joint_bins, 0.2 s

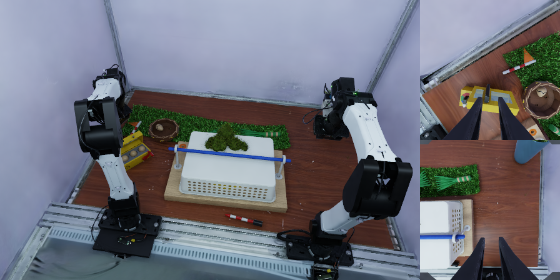R joints 2 74 76 -66 0 2, 292 -294 225, 43 0 -90, 0 -100 0, 26. L joints 18 91 74 -57 -13 -39, 311 450 149, 20 30 -93, 86 -51 3, 28. Camera -440 -13 882, 70 9 -71, 15 -99 1

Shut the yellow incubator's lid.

128 128 128 128 128 128 72 143 170 168 97 146 147 76
